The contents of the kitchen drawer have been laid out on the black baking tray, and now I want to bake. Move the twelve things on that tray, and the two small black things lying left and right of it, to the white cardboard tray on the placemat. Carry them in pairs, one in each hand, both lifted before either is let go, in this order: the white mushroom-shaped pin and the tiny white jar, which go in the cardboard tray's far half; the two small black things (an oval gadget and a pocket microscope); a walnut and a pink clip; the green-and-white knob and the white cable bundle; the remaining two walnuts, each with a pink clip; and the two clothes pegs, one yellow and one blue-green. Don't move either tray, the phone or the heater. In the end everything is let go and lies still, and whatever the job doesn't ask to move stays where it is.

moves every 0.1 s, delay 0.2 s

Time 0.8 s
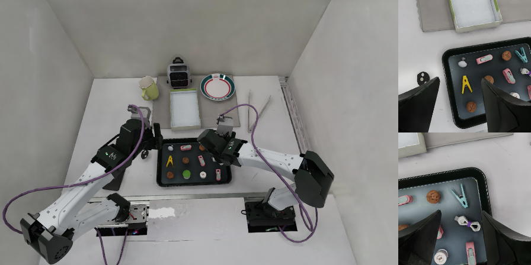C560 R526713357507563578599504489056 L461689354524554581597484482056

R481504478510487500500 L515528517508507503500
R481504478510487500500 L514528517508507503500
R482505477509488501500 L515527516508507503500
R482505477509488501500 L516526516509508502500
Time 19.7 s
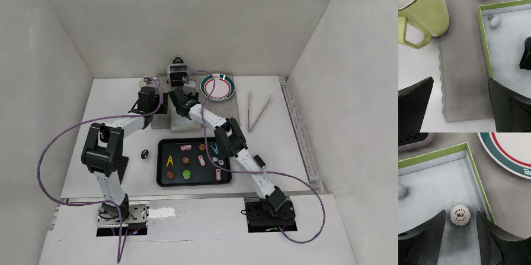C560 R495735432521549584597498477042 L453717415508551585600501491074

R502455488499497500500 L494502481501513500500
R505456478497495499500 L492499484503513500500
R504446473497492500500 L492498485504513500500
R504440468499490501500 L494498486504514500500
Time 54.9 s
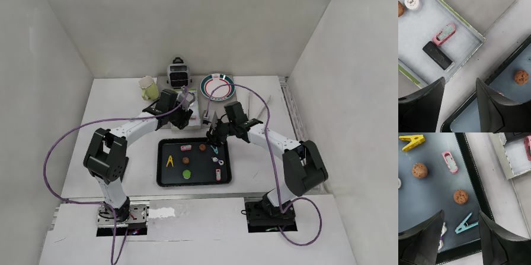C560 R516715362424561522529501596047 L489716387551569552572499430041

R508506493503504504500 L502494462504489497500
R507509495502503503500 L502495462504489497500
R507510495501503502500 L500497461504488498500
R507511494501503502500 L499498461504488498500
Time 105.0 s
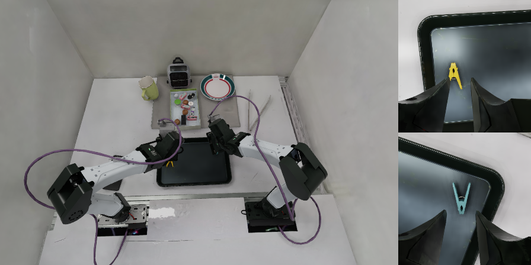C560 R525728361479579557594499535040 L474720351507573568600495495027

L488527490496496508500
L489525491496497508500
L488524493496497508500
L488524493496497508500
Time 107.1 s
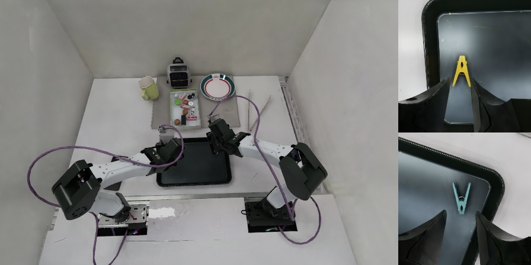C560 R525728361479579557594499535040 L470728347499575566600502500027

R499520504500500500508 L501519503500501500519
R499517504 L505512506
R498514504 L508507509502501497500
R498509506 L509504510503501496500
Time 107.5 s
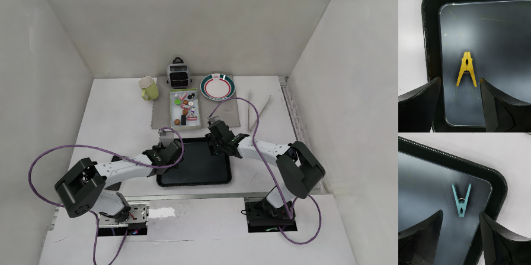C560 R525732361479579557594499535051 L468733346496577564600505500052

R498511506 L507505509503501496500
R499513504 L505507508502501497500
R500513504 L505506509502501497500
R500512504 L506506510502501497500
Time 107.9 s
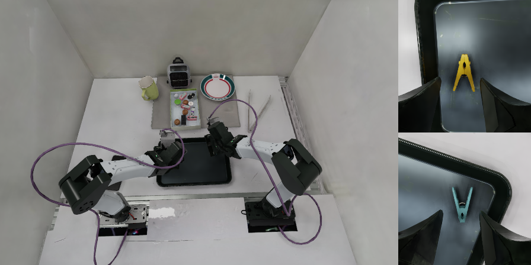C560 R524734362479579558594500535051 L469736346497577564600505500052

R500510504 L505504509502501497500
R500507504 L505501507502501497500
R501505503 L505499507502502497500
R502504502 L505497507502502497500
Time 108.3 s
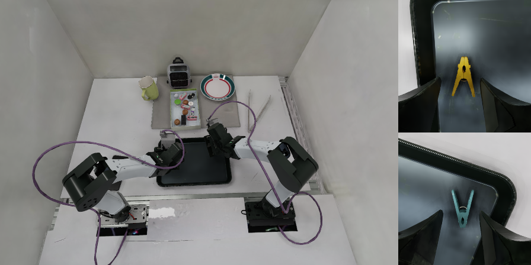C560 R524737363479579558594500535051 L469739347496576564600504501052

R502504501 L505498506501502498500
R502504501 L504498505
R501504500 L505498504
R501503500 L505498503
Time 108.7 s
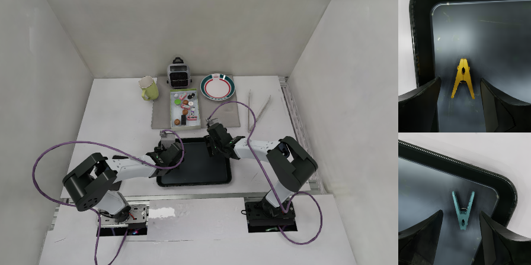C560 R523737363478578558593500536051 L469739348497576565600504500052

L504498502
L503499501
L502498502
L502498501
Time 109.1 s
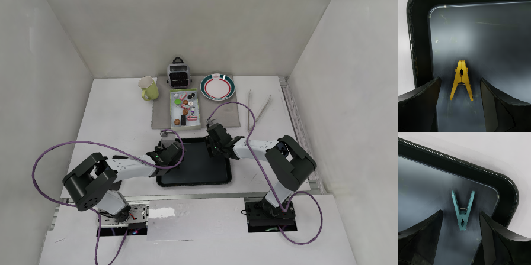C560 R524738363479579557593499536051 L470739348499576565600503499052

L502498501
L501498501
L502498501
L501498501
L501498501
L501498501
L501498501
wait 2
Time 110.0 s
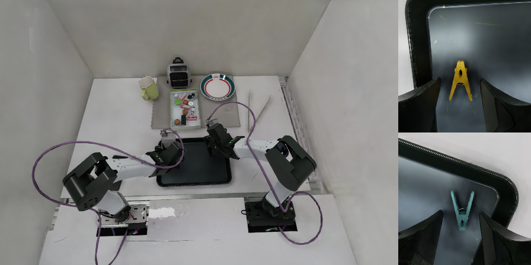C560 R524738363478579557593499536051 L470739349499576565600502499052

hold
hold
R500499500500500500460 L499500500500499500460
R500499500500500500460 L499500500500499500460
R500499500500500500461 L499500500500499500460
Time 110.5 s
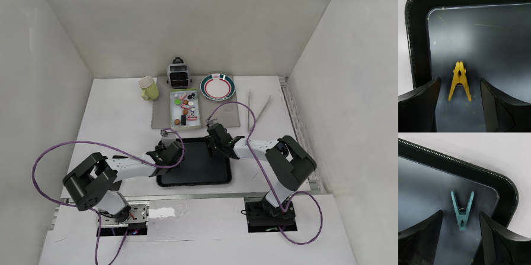C560 R524738363478579557593499536045 L471738349499576565600502499047

R500500500500500500483 L499500500500499500479
R500500500499500500483 L499500500500499500479
R500500500500500500483 L499500500500500500479
R500485500 L500486500
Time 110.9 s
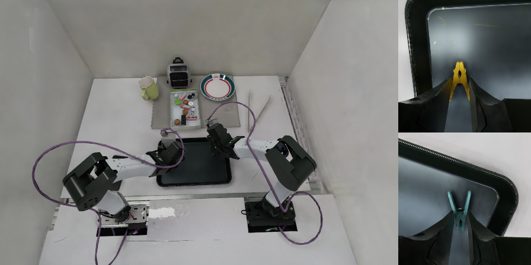C560 R524738363478579557593499536018 L471738349499576565600502499022

R500470501 L500471501
R498462504499493499490 L500460508501506500490
R494455510500486501490 L499454515502513499490
R492462515500479500490 L495467524501521500490
R492473513499475499490 L495481529499527503490
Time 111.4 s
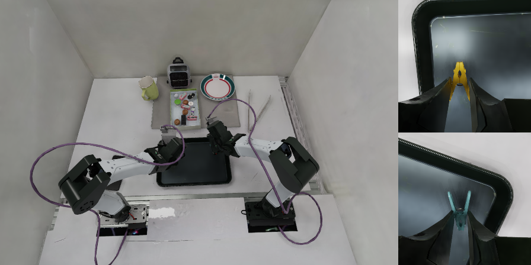C560 R524735363479580556593499537018 L472733350500575566600501499022

R490483513498472498490 L499492533499532503490
R487489515498471498490 L507494538500535501490
R485495516497470498490 L513494542502537499490
R485497516497469498490 L515493544503538498490
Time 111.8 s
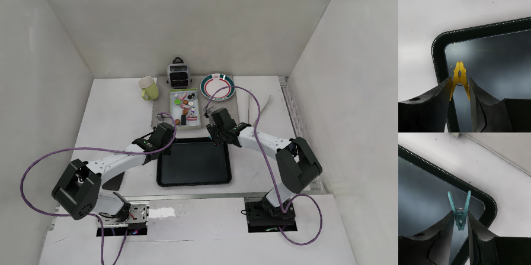C560 R522724370467579552584499555018 L467724360510576564598501483022

R483496516498469499490 L517491545505538497490
R482495516499469499490 L518490544506538496490
R481495514499469500490 L519491544506538496490
R480496513498469500490 L519491543506538496490
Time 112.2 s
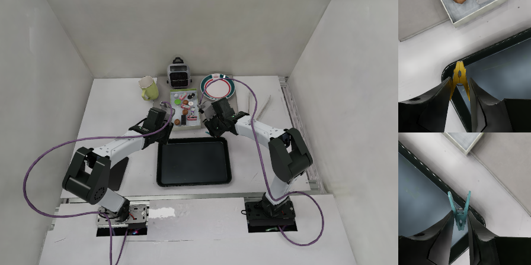C560 R519723378457581541567499574018 L466724374526578557591501458022

R480496512497469500490 L519492541505538496490
R480496511497469499490 L518494537503537496490
R480497508497469499490 L519496533502537496490
R481497505497469499490 L519497531501537496490
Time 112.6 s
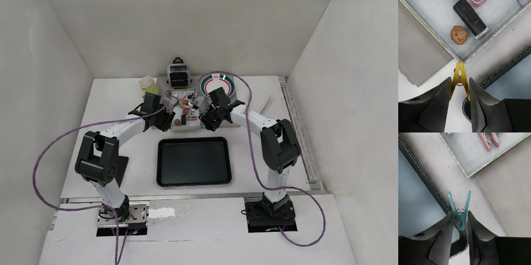C560 R513722385449581529546497589018 L469722390543575550575501434022

R481498503496469499490 L520498528500537496490
R481499503495470499490 L520499526499536496490
R480499503495471499490 L519500523498535496490
R481500501494473499490 L519501521497533496490
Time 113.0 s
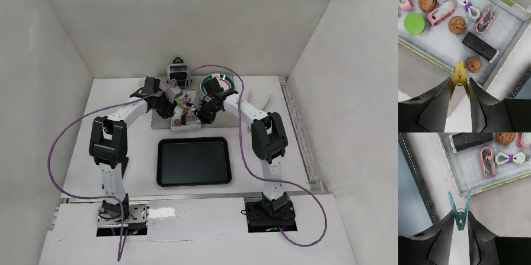C560 R507721392444582515520495598018 L473720405557573538554502416022

R478502502494480499490 L517505519496525496490
R475503502493487500490 L516508517495518496490
R479514497492492500490 L513520506494512496490
R485522492492495500490 L510526499493508496490
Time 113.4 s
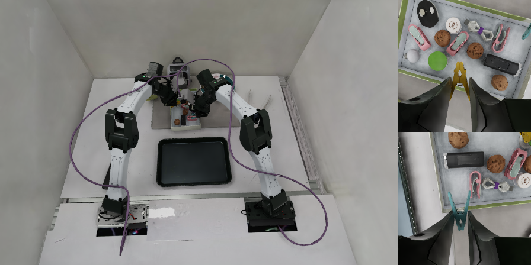C560 R501721400443582505500493600018 L477719420564572525532504405022

R489526485491496499490 L508529491493506496490
R489522485493496500490 L508524493495505496490
R489519486495496501490 L508517495498505495490
R490515487496496502490 L509515496499505495490
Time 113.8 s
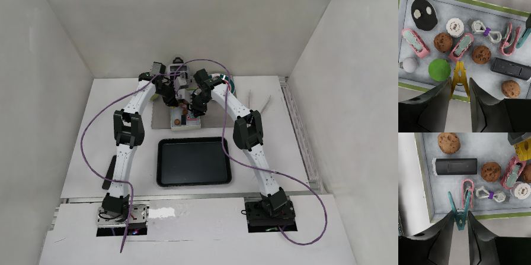C560 R498727403444583501498497600018 L478727422565574519528500404022

R490514488497497502490 L509517496499505495490
R492512488497497502490 L509517495499505495490
R492509490498497502490 L509517495500505495490
R492509489498497502490 L509518495499505495490
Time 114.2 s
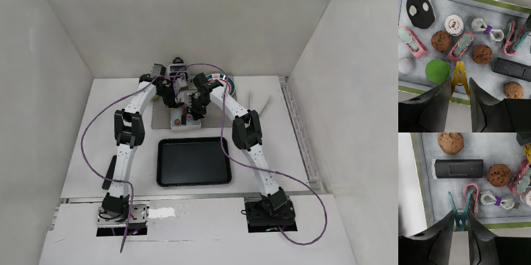C560 R498732403445583499497498600018 L478729422564574519528499404022

R493512489497497501490 L509515495500505495490
R494511488497498500490 L509508498501505495490
R494510488496498500490 L509508496501505495490
R495510487496498500490 L509505496500505495490
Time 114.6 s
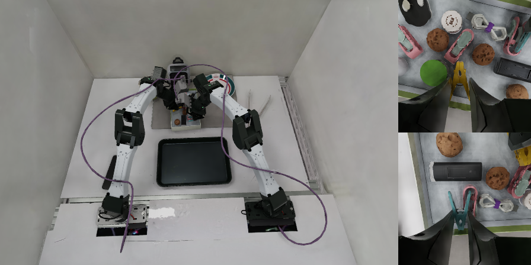C560 R497733403443582500496497600018 L478733422564574518528499404022

R496510487496498499490 L509505495500505495490
R496510487496498499490 L509503495500505495490
R496510486495498499490 L509503495500505495490
R496509486495498499490 L508503495500505495490
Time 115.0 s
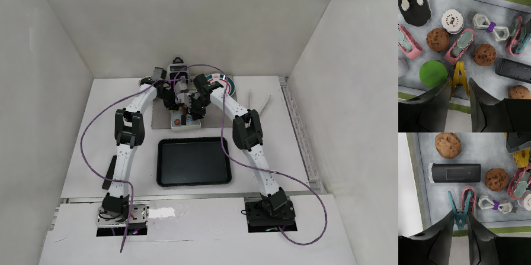C560 R497733403442582501496496600018 L478734422565574518528499404022

R496510486495498499490 L506502495499504496490
R496510486495498499490 L504500497500502498490
R497509487495498499490 L502499499
R497509487495498499490
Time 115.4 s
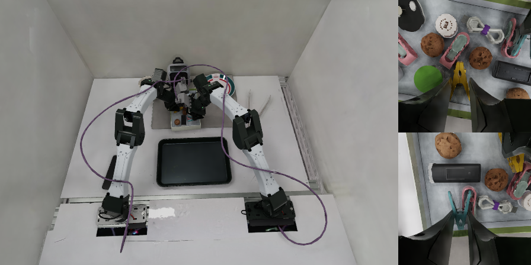C560 R497733403442582501496496600018 L480735421568572516524498403022

R497509487495498499490
R496509487495498499490
R497509487495498499490
R496509487495498499490 L500499500500500500514
R496509487495498499490 L500499500500500500510
R497509487495498499490 L500499500500500500509
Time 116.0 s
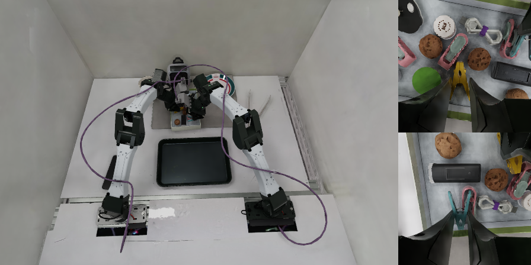C560 R497733403442582501496496600018 L480735421569571515524498403022

R497509487496498499490
R497509487496498499490
R497509487496498499490
R497494487495498499490 L500484500
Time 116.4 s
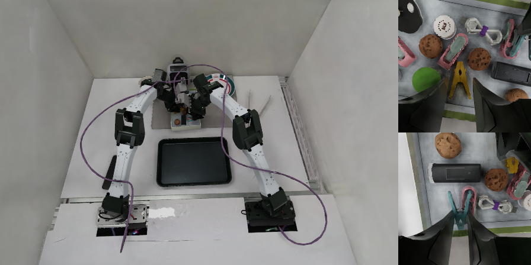C560 R497733403442582501496496600018 L480735421569571515524498403032

R498479487495498499490 L500470500
R507470488496498499490 L501456496
R517463493 L501452491
R531467498499500500490 L500460478496500501500
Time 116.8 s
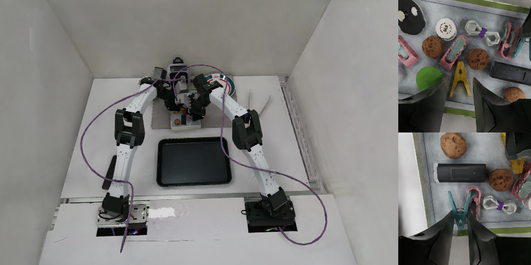C560 R496732401444582498495499600018 L481730422569571516524499403032

R538466501 L501458470496500501500
R545465506503501502490 L495449469
R550466506504501502490 L489444469
R548468506504501502490 L476455475
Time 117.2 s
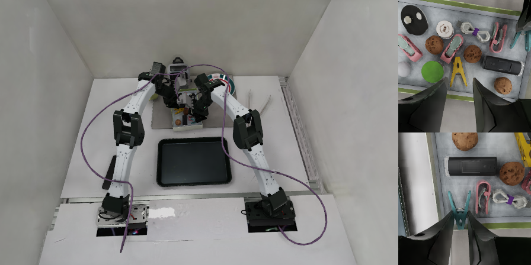C560 R502731399446584493494504600018 L480723418568572514524496403032

R544472505504500502490 L467472480
R516474503505500502490 L455491486
R490476501504499502490 L447501490
R469476499504499502490 L446502490
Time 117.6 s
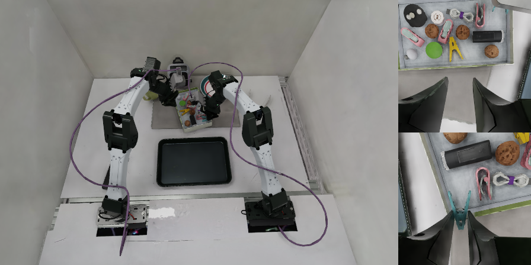C560 R516728401447584495496504600018 L476710411569571516523499403032

R458476498504500501490 L451497489
R455484499503501501490 L454494487
R460496498500503499490 L457491487502502499500
R478500501499505498490 L470491487
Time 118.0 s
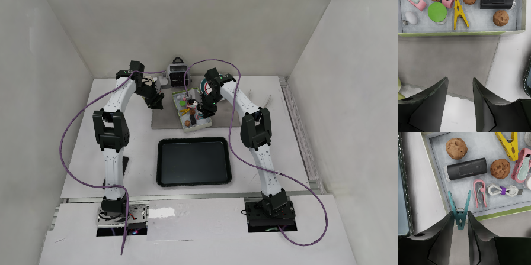C560 R510724400445583496493500600018 L461714411568572515526496403032

R486506502499505498490 L480496485
R491508503500505498490 L490500483
R490507505501504499490 L495502484
R491510506502504499490 L500498491503501499500
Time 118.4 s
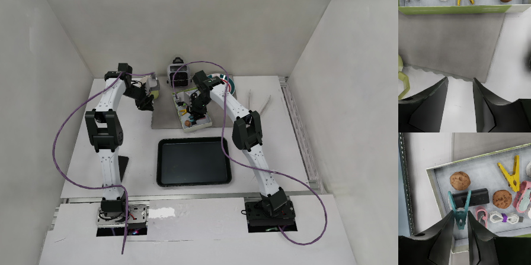C560 R498726398445583494492501600017 L449715409568572516526497403032

R494510506502503500490 L505494498504500499500
R497507508503503500490 L508492500504500499500
R500506508503503500490 L511490500504500499500
R500504508503503501490 L512491498
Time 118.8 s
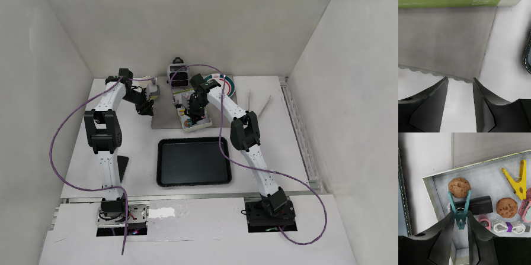C560 R496731398446584494493503600017 L449720405568572513524495403032

R501507508503502500490 L513491496
R501509508503502500490 L512491497
R501512508503502500490 L511491497
R501512508503502500490 L507491497
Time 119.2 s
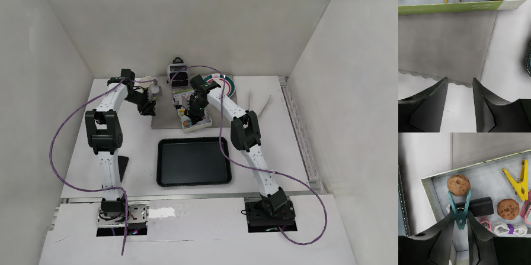C560 R496732398446584494494503600017 L452720405568572514523497403032

R501512508502502500490 L505491497
R501512508 L502490498
R501511508 L501490498
R502512507 L501490497
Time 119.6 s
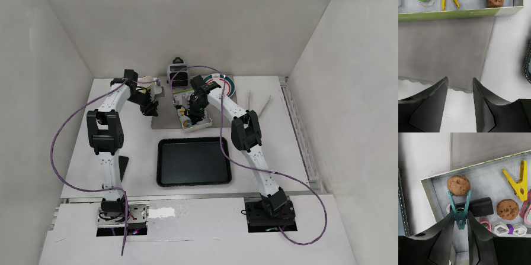C560 R495732398445583495494502600017 L455721405569571514522498402032

R502512507 L501490497
R503512506 L501491497
R503512506 L501494499
R503512506 L500499499
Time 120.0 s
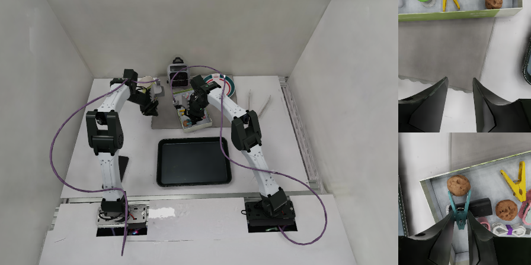C560 R495732398444583496494501600017 L455719404569571515523498403032

R503512506 L500503499
R503512506 L499504499
R503511506 L499503500
R503512506 L499503500
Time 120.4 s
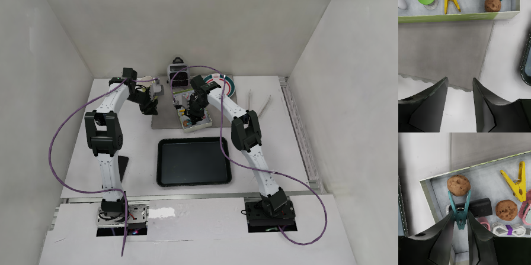C560 R495732398444583496494501600017 L455717404569571516524499403032

R503511506 L500502500
R503511506 L500502500
R503511506 L500502501
R503511506 L500502501
R503511506 L500502500
R503511506 L499502500
R503512506 L499502501
R503512506 L499502500
R503511506 L500502500
R503512506 L500502500
R503511506
R503511506 L499502500
R503512506 L500502500
R502502504
R501492501
R502484501 L499502500
R503476500 L499502500
R506476501501497499490
R509478503502493500490
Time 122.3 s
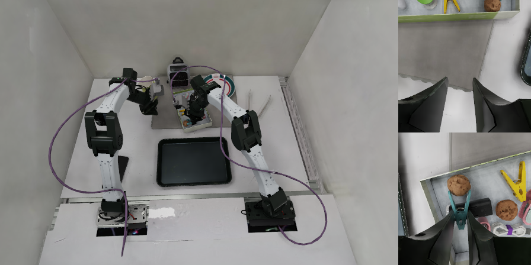C560 R495731398445583495494502600017 L455717404569571516524498403032

R518486504501488500490
R526493503500486500490
R524496501499488500490
R526495501498489501490
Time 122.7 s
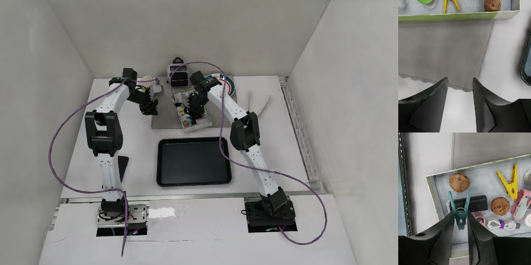C560 R496727399445584494487499599017 L455718404569571516524498403032

R522493501499490502490
R517491500499490503490
R517493497498491502490
R513492497498493502490
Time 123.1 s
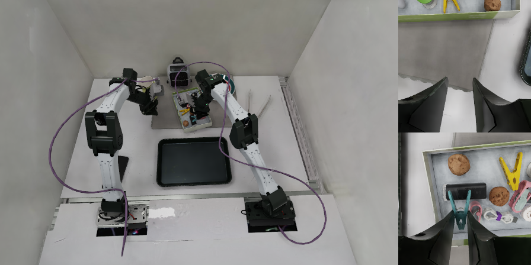C560 R502728401447584489477499597017 L455718404569571516524498403032

R511493498498495502490
R510494500498497502490
R509495501499499503490
R508496502
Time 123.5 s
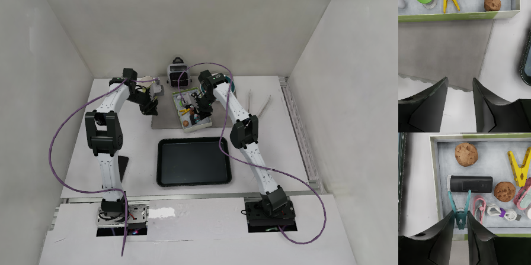C560 R505729400448584484471500596017 L455718404569571516524498403032

R506496503
R504495502
R503494501
R503494501
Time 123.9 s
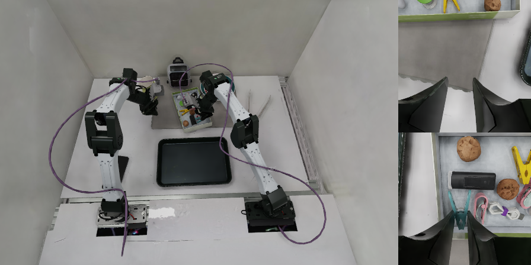C560 R507730400449584483470500595017 L455718404569571516524498403032

R503494501
R502490503501501503490
R500478506504501505490
R499470509506501506490
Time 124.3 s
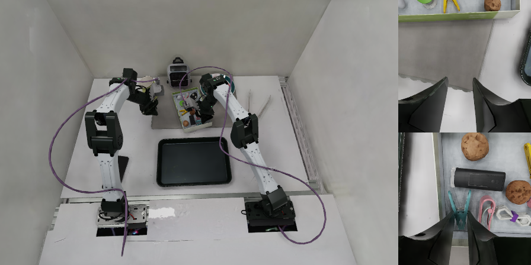C560 R508735398450584479469506595017 L455718404569571516524498403032

R499472508506501505490
R499481504504500503490
R499496500
R499509497497499499490
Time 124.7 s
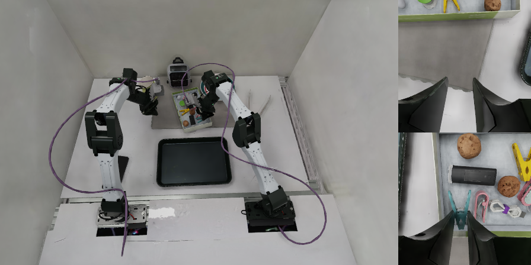C560 R508728401446583484470500596017 L455718404569571516524498403032

R500514496496500498490
R500514497497500498490
R502519493494500497490
R503519493494500496490
